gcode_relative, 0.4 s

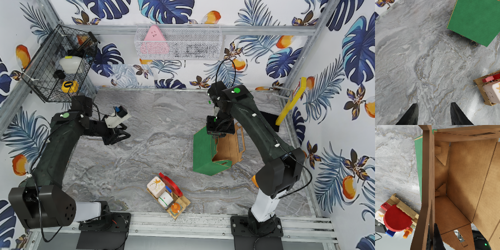R 292 -130 224, 0 18 -98, 0 -98 -18, 3. L 299 225 232, 34 -61 -72, -86 -50 1, 41. Camera -116 -43 903, 56 3 -83, 3 -100 -1

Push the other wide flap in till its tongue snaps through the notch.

T1 G91 G1 X0.3 Y39.9 Z-10.1 A0.3 B-0.3 C0.0 S0.0
T2 G91 G1 X0.0 Y0.0 Z0.0 A0.0 B0.0 C0.0 S40.2
